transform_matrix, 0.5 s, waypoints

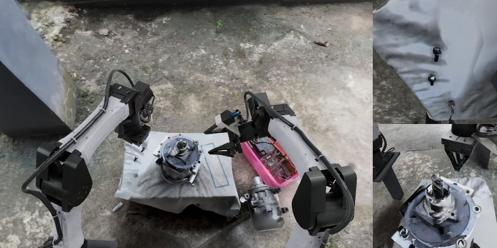R 344 -75 427, -18 93 -33, 98 14 -13, 68. L 364 179 338, -9 3 -100, -34 -94 0, 22. Camera 37 -3 1085, 49 1 -87, 6 -100 2
right matrix: 0.070 0.981 -0.179 0.344 0.350 0.144 0.925 -0.075 0.934 -0.128 -0.334 0.427; gripper: 0.068
left matrix: 0.935 -0.343 -0.094 0.364 -0.342 -0.939 0.034 0.179 -0.099 0.001 -0.995 0.338; gripper: 0.022

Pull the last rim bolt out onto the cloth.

right matrix: -0.013 0.985 -0.175 0.350 0.285 0.171 0.943 -0.070 0.959 -0.038 -0.283 0.446
left matrix: 0.935 -0.340 -0.098 0.364 -0.339 -0.940 0.035 0.180 -0.104 0.001 -0.995 0.338
